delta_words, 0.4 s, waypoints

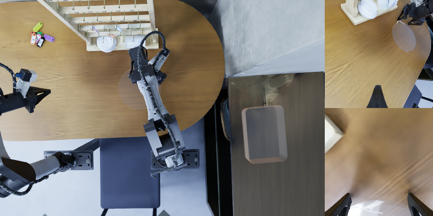R -29 1090 143, 17 96 21, 78 0 -63, 83. L -420 953 45, 67 68 30, 70 -43 -57, 0. Camera 1104, 1 100 -2, 100 -1 0

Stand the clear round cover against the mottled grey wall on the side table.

R left 47 up 1 near 70 tipnear 6 ccw 19 tipleft 3 open 1 L right 0
